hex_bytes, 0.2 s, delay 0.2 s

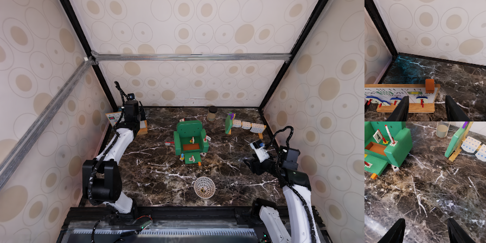R 342 707 347, -34 67 66, 88 -1 47, 55. L -257 638 606, -20 45 87, 98 1 21, 50. Camera 884, 0 77 64, 100 -1 0

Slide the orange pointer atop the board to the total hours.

8008008008008008006C5800800800800800800799
